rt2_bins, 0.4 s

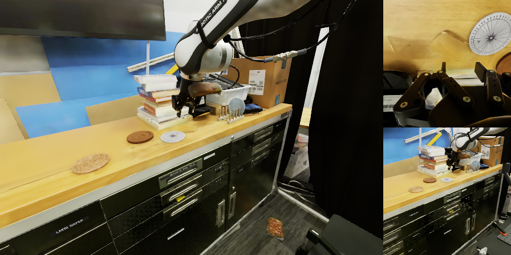R 722 13 425, 33 5 -94, -6 100 4, 60. Camera 158 338 626, 78 -50 -38, -55 -83 -4

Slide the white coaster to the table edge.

0 136 158 116 127 126 127 82
